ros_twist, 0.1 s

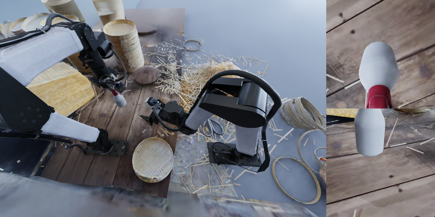R 195 129 61, 39 89 -23, 92 -40 1, 87. L 245 288 162, -2 1 -100, -85 52 3, 15. Camera -75 3 564, 49 6 -87, 7 -100 -3

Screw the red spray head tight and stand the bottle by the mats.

right_twist: {linear: {x: -0.019, y: -0.031, z: 0.034}, angular: {x: -0.19, y: 0.12, z: 0.00}}
right_gripper: {position: 0.088}
left_twist: {linear: {x: -0.017, y: 0.145, z: -0.004}, angular: {x: -0.01, y: 0.00, z: 0.57}}
left_gripper: {position: 0.000}
